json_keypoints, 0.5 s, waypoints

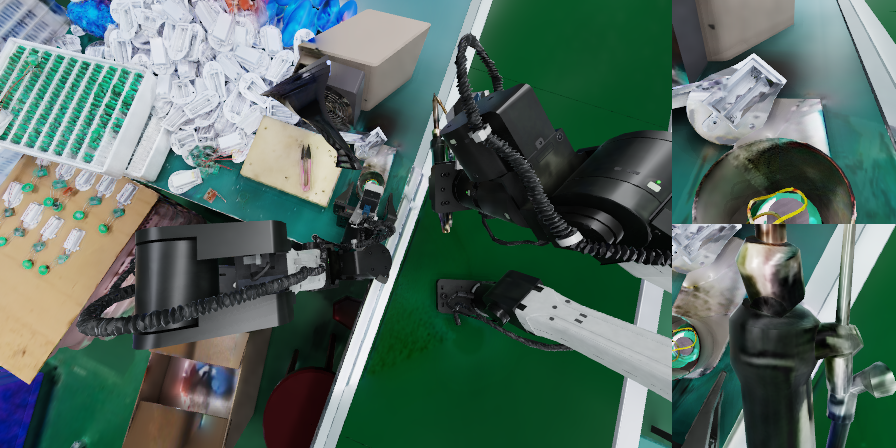R 202 -166 160, 42 7 -90, 17 -99 1, 32. L 215 -60 30, 94 -26 -21, -26 -97 1, 84. Camera 51 0 552, 17 3 -99, 5 -100 -2
{"right": {"points": [151.4, -173.9, 268.4, 197.7, -140.2, 159.8, 206.7, -191.3, 160.1]}, "left": {"points": [101.6, -29.2, 55.7, 201.2, -110.0, 30.4, 228.2, -9.9, 29.4]}}

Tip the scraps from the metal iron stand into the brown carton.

{"right": {"points": [151.2, -174.0, 268.5, 200.4, -155.9, 160.1, 203.9, -175.6, 160.2]}, "left": {"points": [122.8, -34.3, 52.1, 224.1, -112.4, 25.4, 249.0, -12.3, 26.6]}}
